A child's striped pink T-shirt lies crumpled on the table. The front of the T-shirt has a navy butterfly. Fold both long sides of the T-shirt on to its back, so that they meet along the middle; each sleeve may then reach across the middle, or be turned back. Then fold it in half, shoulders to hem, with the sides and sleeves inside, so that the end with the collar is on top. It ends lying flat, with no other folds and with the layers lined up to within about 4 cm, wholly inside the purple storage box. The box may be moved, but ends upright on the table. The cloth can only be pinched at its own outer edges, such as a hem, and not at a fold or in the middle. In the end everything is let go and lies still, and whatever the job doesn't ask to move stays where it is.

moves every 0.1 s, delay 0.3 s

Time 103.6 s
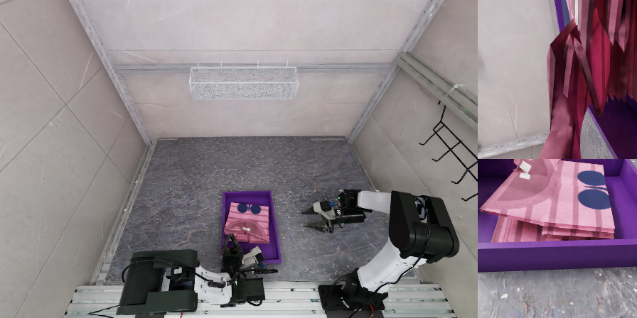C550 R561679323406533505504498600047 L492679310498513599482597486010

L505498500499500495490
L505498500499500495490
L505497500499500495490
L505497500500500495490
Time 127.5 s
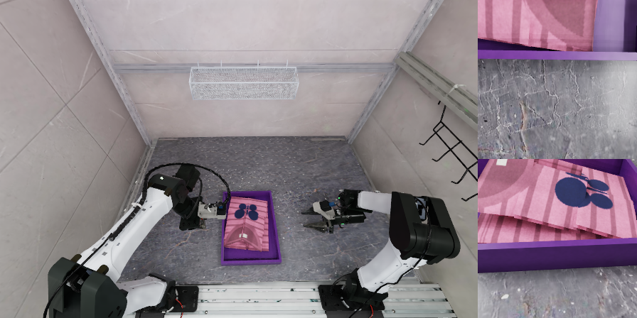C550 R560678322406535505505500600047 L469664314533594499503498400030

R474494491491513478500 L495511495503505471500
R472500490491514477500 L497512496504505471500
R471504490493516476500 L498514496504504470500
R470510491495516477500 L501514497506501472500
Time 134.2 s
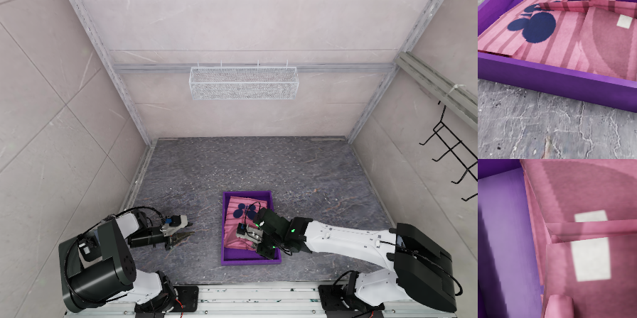C550 R512687302453588508526505596013 L458679315586540531531506405030

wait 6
R501496500505504498505
R501490501511507495500
R501486502516510494500
R503483506519513493500
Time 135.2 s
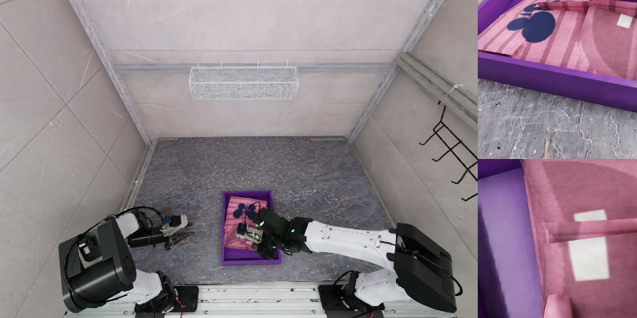C550 R512687302453588509526504596012 L458679315586540530531506405030

R504481511520515492500
R504479513521516492500
R503476515522516493500
R504477516523516493500
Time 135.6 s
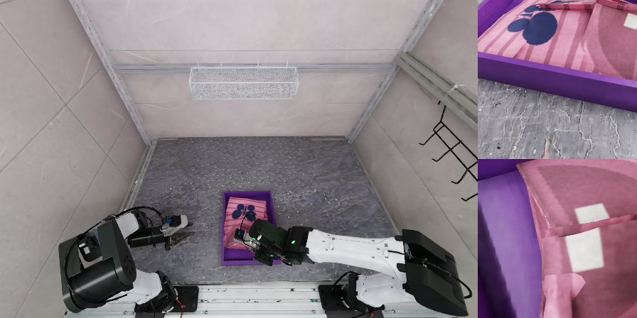C550 R511685300459588523531490595012 L458679315586540530531506405030

R506479517523515492500
R508482517524514491500
R509484518524514490500
R509485517525513490500
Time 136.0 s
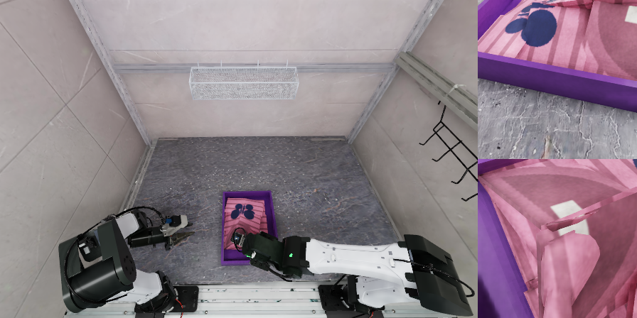C550 R511679301469584544539469587012 L458679315586540530531506405030

R509483518526513490500
R508481517526513490500
R507484515520510492500
R506487513514508495500
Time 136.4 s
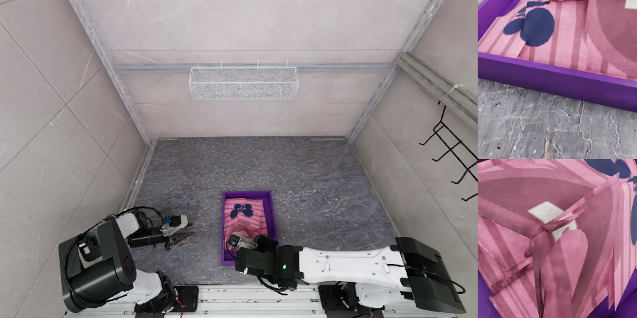C550 R512676303480576562543449575012 L458679315586540530531506405030

R507490511510505497500
R505492509507504498500
R503494507506503498500
R503495506505503498500
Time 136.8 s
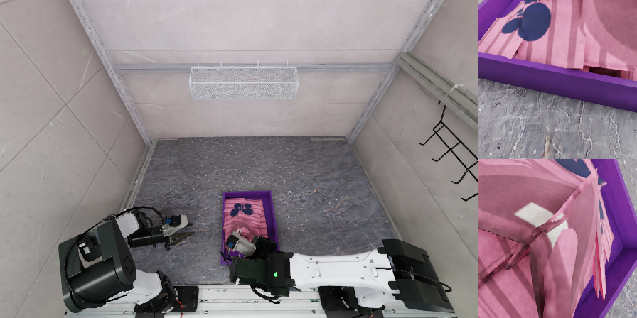C550 R513673305489566574544437564012 L458679315586540530531506405030

R502496505504502498500
R500497504503502499500
R500499502
hold
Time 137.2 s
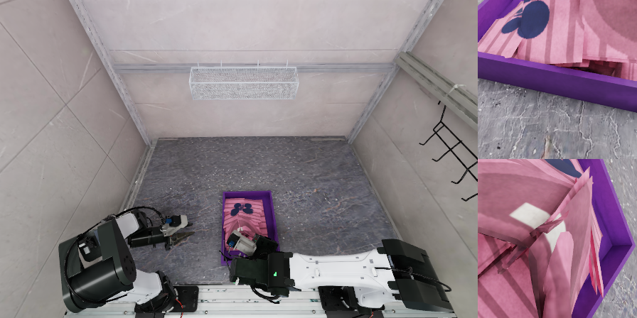C550 R514672306491564577545434560012 L458679315586540530531506405030

hold
hold
hold
hold
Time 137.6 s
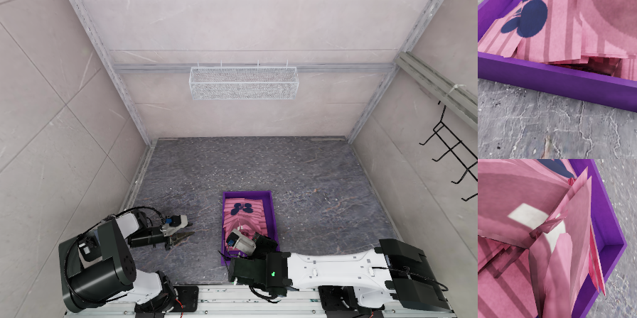C550 R514671307493562578545432558012 L458679315586540530531506405030

R509501500499499502500
R518502500499499504500
R525502501499498505500
R525500501499498506500
R518499501499498507500
R510501501498498505500
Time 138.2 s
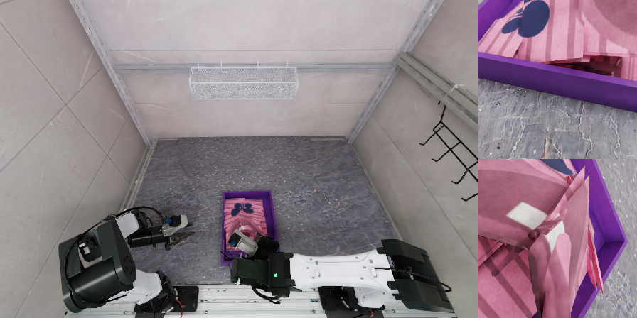C550 R517672307492562578546432558012 L458679315586540530531506405030

R508503500498498504500
R508504500498498504500
R510504499497498504500
R511504499497498504500
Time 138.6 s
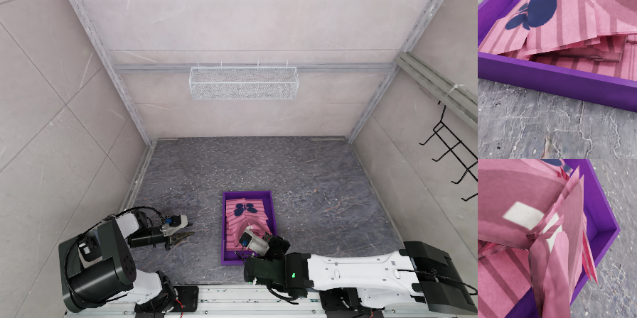C550 R523671307489560579548434557012 L458679315586540530531506405030

R510503499497498504500
R510505499497498504500
R507505499497498503500
R503505499497498503500
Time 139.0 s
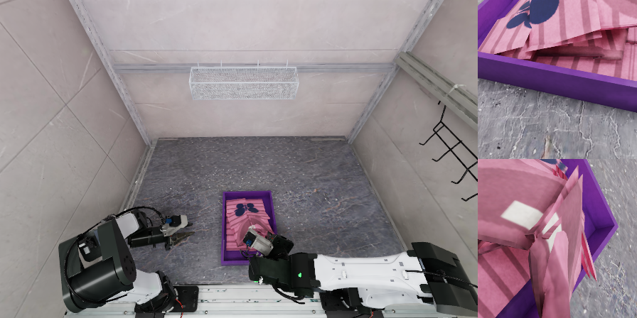C550 R525671307488560579550435557012 L458679315586540530531506405030

R501504498497498502500
R501505498497498502500
R502505498497498502500
R502505498497498502500
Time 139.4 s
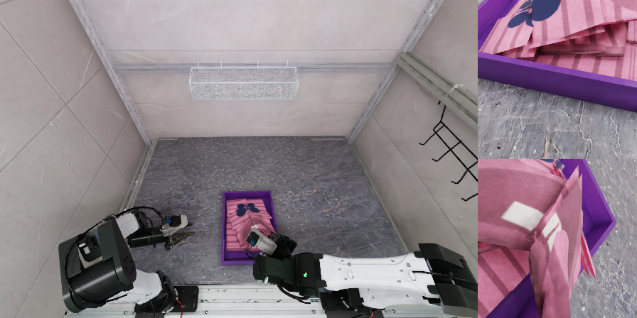C550 R527671308487560579551435557012 L458679315586540530531506405030

R501503498497498501500
hold
hold
hold
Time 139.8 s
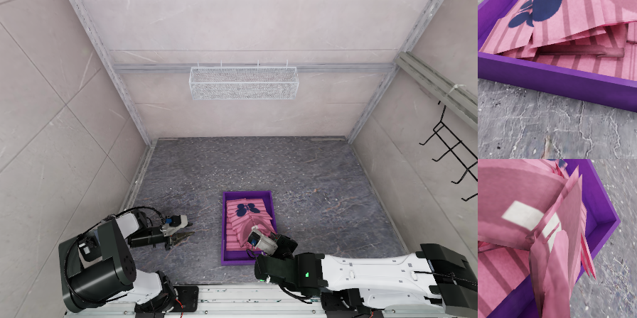C550 R528672307485561578551437559012 L458679315586540530531506405030

hold
hold
hold
R501506498502501499500
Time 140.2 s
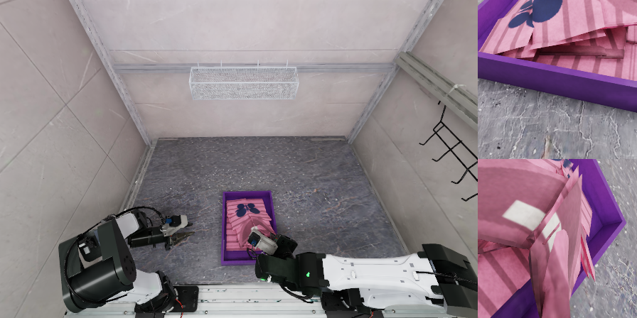C550 R527672307484562577550438560012 L458679315586540530531506405030

R502510495503501498500
R502513494504501497500
R501511496504501497500
R501509497504502498500
R501507498504502499500
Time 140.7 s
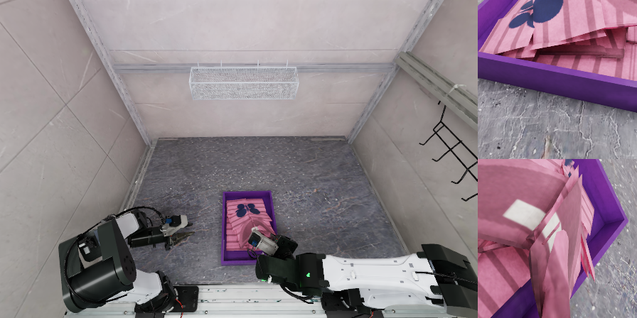C550 R528673306484562577550438560012 L458679315586540530531506405030

R502508497505502498500
R502510496505501497500
R502510496505502497500
R502508498505502497500
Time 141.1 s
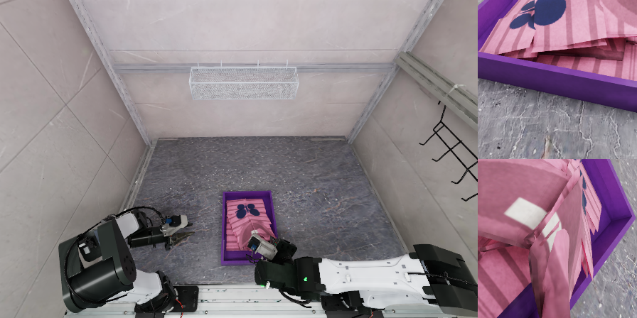C550 R528676305485561577549437560012 L458679315586540530531506405030

R502504500504502498500
R503502501504502498500
R503501501504501499500
R503501501504501498500
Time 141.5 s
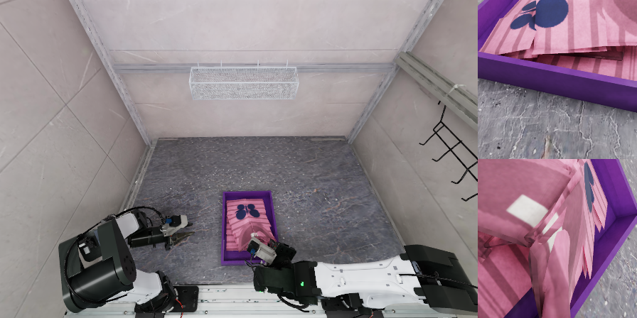C550 R527679303486561578548435559012 L458679315586540530531506405030

R503501500503501498500
R501501500503501498500
hold
hold
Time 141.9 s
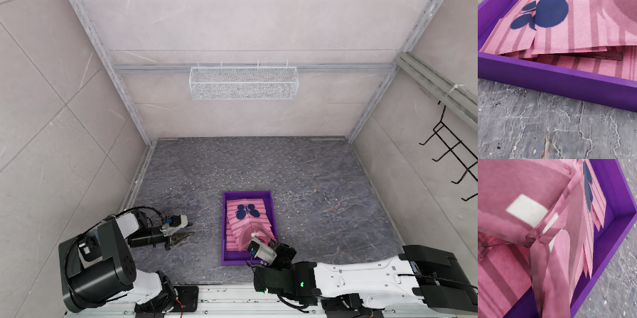C550 R528679304486559579548434558012 L458679315586540530531506405030

hold
hold
hold
hold
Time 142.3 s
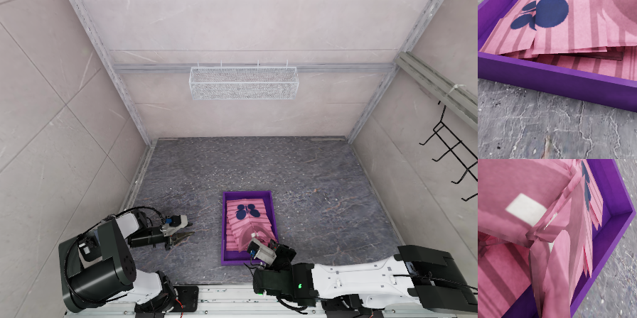C550 R528679304487558581548432556012 L458679315586540530531506405030

hold
hold
hold
hold
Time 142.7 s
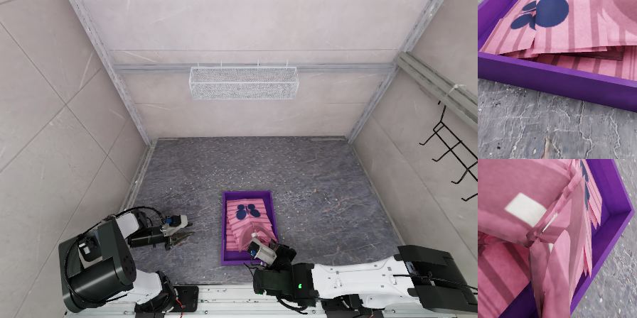C550 R528679304488558581548432556012 L458679315586540530531506405030

R492501499
R487503498
R484504497500499501500
R489502498
R490501499
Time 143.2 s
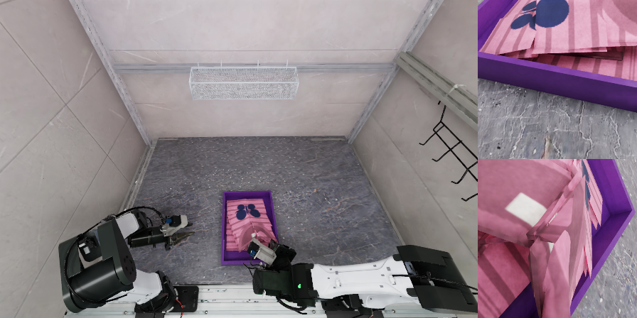C550 R528680303488558581547432556012 L458679315586540530531506405030

R489500500500500503500
R487501499500499503500
R486501499500499503500
R487501499500499503500
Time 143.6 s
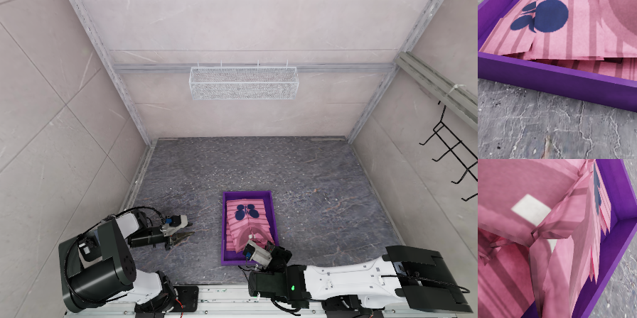C550 R525681303488558580545431556012 L458679315586540530531506405030

R487501499500499503500
R490500499
R493499500
R494498500
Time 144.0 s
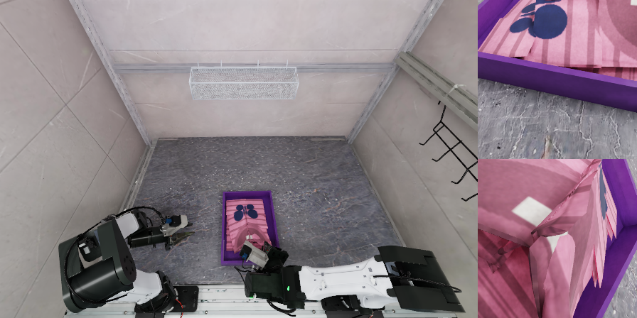C550 R522682303488558580545431557012 L458679315586540530531506405030

R495498500
R495498500
R495498500
R496499500
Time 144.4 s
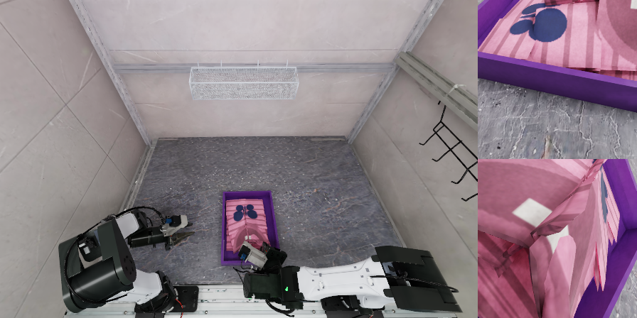C550 R521682302487558580545431557012 L458679315586540530531506405030

R497499500
hold
hold
hold
hold
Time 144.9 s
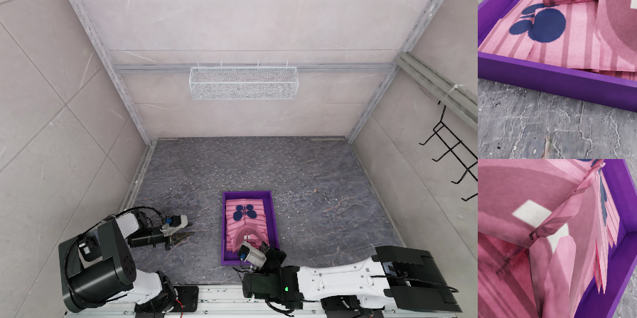C550 R520682302486558580547432557012 L458679315586540530531506405030

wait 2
R497504499
R494507498499500499500
R493509498499501498500
R494506498
R496505498
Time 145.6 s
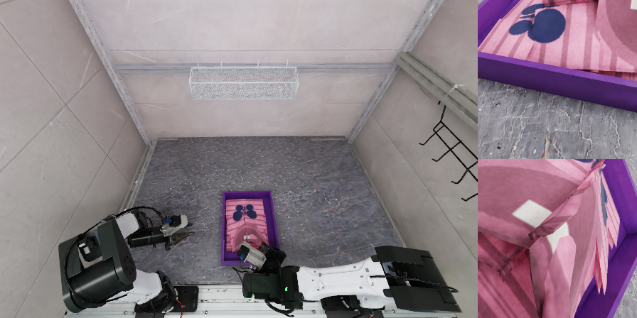C550 R520682302486558580546432557012 L458679315586540530531506405030

R498506497499501499500
R497508497
R497509497
R499507498
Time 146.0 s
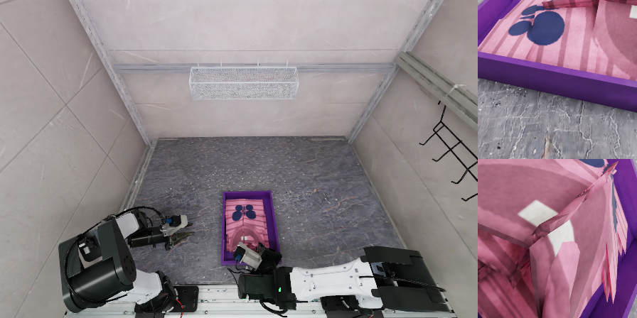C550 R517684302487558580545432557012 L458679315586540530531506405030

R501504498
R501502499
hold
R501501499
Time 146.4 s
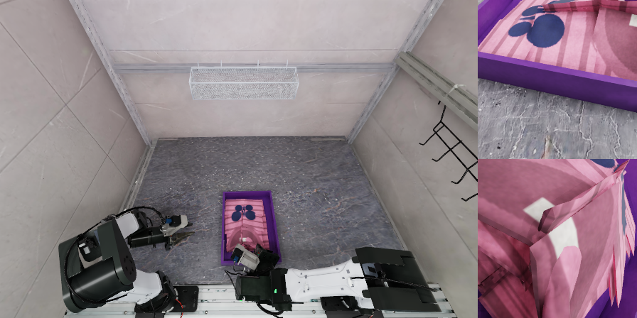C550 R516686302488559580544431557012 L458679315586540530531506405030

R501502499
R501502499
R502502499
R502501499
hold
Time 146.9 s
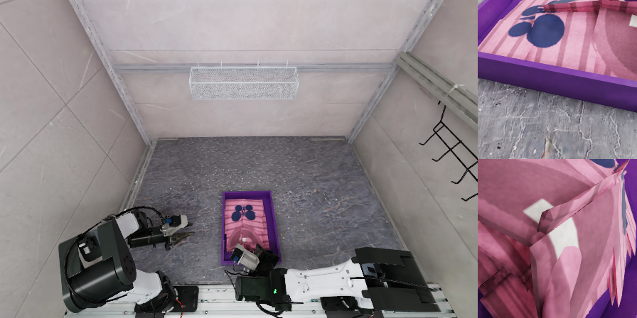C550 R516686301487559580545432557012 L458679315586540530531506405030

hold
hold
hold
hold
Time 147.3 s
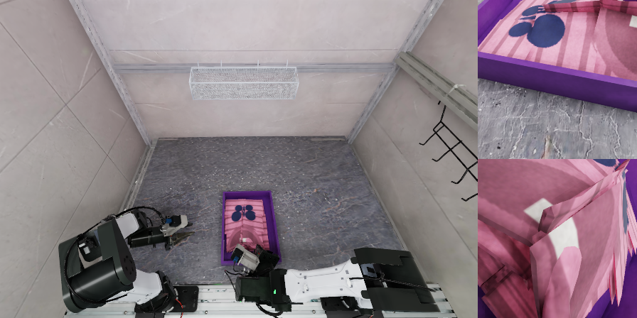C550 R516687301488559580546432557012 L458679315586540530531506405030

hold
R499502500497498495500
R499504500494497491500
R498506499491497488500
R499509499489496486500
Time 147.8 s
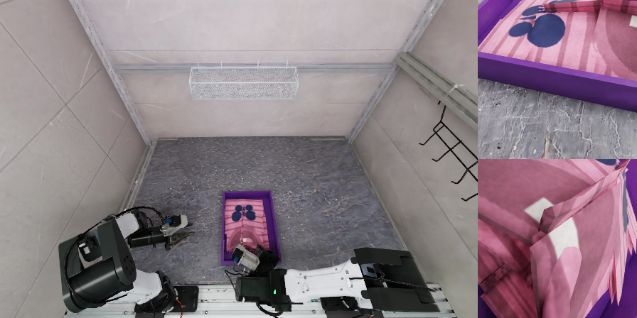C550 R516687301488559580545431557012 L458679315586540530531506405030

R502512500488496484500
R504513500487496483500
R504513499486496482500
R504513498486495482500
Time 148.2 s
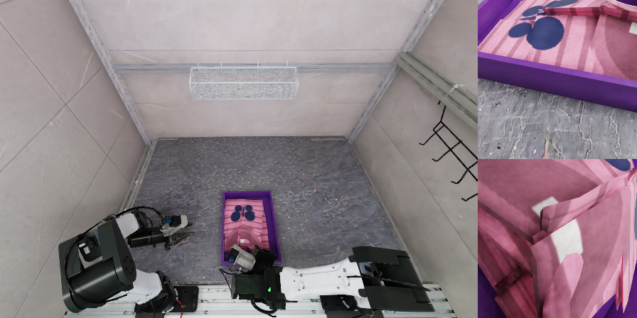C550 R514687301491565576538432563012 L458679315586540530531506405030

R504511497489496487500
R506510496492496491500
R505509496494497494500
R503508497495498496500
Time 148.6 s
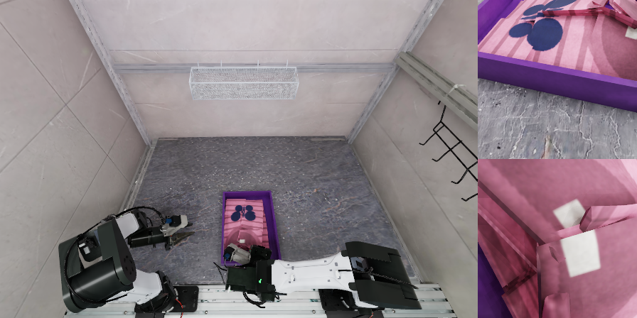C550 R514689301499572569528434570012 L458679315586540530531506405030

R503507498496499497500
R502506499496499497500
R501505499497499498500
R499503500
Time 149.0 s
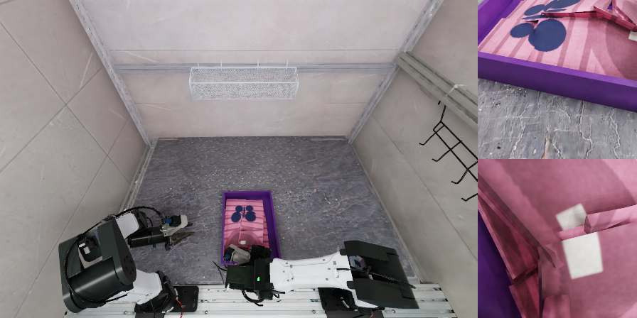C550 R515690301501575566524435573012 L458679315586540530531506405030

R497501500
R497499500
R497499500
R497499500
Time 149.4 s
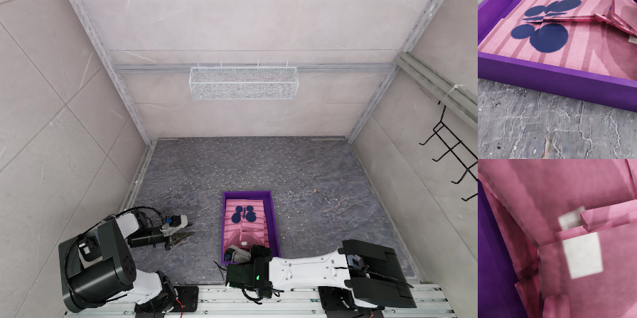C550 R516691301503577564521437575012 L458679315586540530531506405030

R497499500
R497499500
R497499500
R497499500
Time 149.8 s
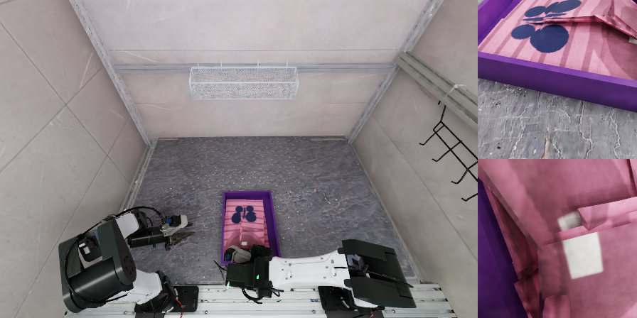C550 R516691301503577564521437575012 L458679315586540530531506405030

R497499500
R497499500
R498499500
R498499500
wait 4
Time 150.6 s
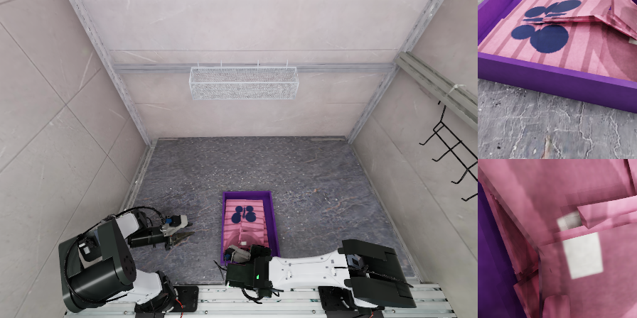C550 R515691301503577564521437575012 L458679315586540530531506405030

hold
R501500499496499499500
R501500497491499499500
R502500496486498498500
R503500494483497497500
R505500492482496497500
R505500489481496497500
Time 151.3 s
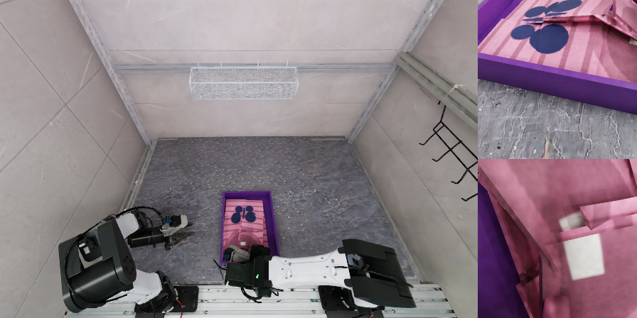C550 R515691300502579561522440577012 L458679315586540530531506405030

R505500489485496498500
R504499490490496498500
R504498493494497499500
R503496496497498499500
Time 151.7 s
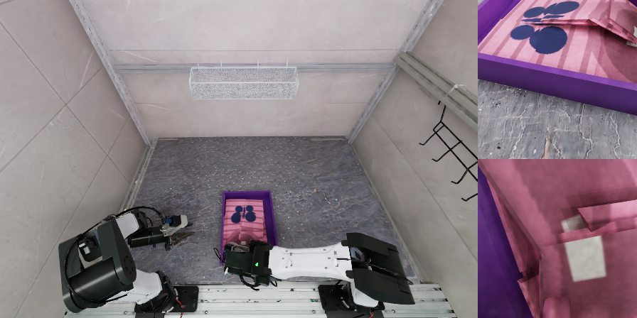C550 R515692300503587549522451585012 L458679315586540530531506405030

R503495497
R503494498
R502494499
R502494500
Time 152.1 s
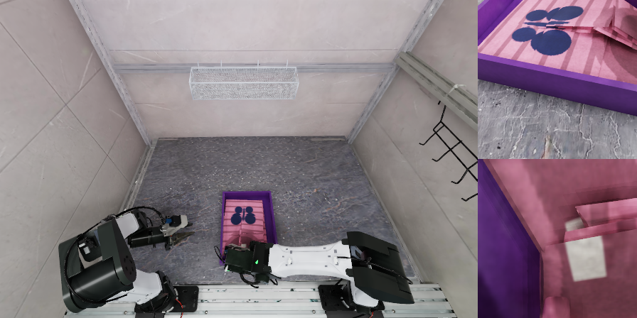C550 R515693299504590544520456588012 L458679315586540530531506405030

R502496500
R502499500
R501500501
hold
